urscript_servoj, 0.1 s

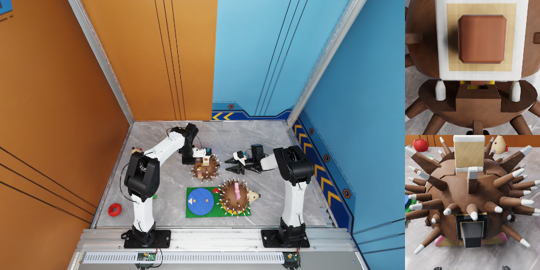R joints 9 123 53 23 -76 -47, 350 -79 55, 0 98 -17, 100 0 1, 44. L joints -25 112 91 -64 9 61, 341 116 104, 2 -17 -98, -100 -6 -1, 7. Camera -124 56 884, 65 0 -76, 0 -100 -1
servoj([0.1592, 2.1537, 0.9327, 0.4043, -1.3346, -0.8134]) # right
rq_move(138) # right
servoj([-0.4405, 1.9521, 1.5913, -1.1240, 0.1511, 1.0650]) # left
rq_move(237) # left

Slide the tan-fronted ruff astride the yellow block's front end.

servoj([-0.4437, 1.9588, 1.5956, -1.1218, 0.1500, 1.0579]) # left
rq_move(255) # left
